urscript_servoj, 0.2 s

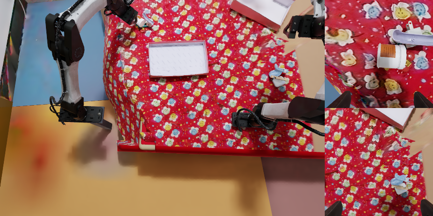R joints -13 78 101 -86 -6 -11, 273 -456 313, 45 1 -89, 0 -100 -1, 94. L joints -22 126 111 -53 7 14, 469 196 111, 28 -24 -93, -61 -79 2, 72. Camera -161 10 917, 22 1 -98, 4 -100 -1
servoj([-0.2309, 1.3687, 1.7557, -1.5047, -0.1071, -0.1989]) # right
rq_move(0) # right
servoj([-0.3889, 2.2069, 1.9323, -0.9337, 0.1176, 0.2440]) # left
rq_move(61) # left

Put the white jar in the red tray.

servoj([-0.4169, 2.3072, 2.0408, -0.9066, 0.1402, 0.2625]) # left
rq_move(62) # left
